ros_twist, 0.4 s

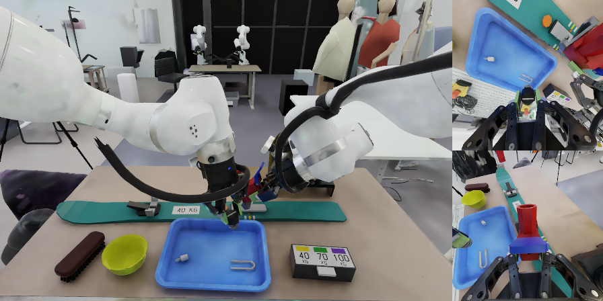R 516 -84 117, 25 68 -69, 94 -35 0, 45. L 381 -7 150, -7 -19 -98, 62 -78 11, 34. Camera -99 1 590, 88 1 -47, 1 -100 0

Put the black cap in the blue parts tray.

right_twist: {linear: {x: 0.000, y: 0.000, z: 0.000}, angular: {x: 0.00, y: 0.00, z: 0.00}}
right_gripper: {position: 0.005}
left_twist: {linear: {x: -0.139, y: -0.024, z: -0.132}, angular: {x: 0.25, y: -0.28, z: -1.44}}
left_gripper: {position: 0.000}
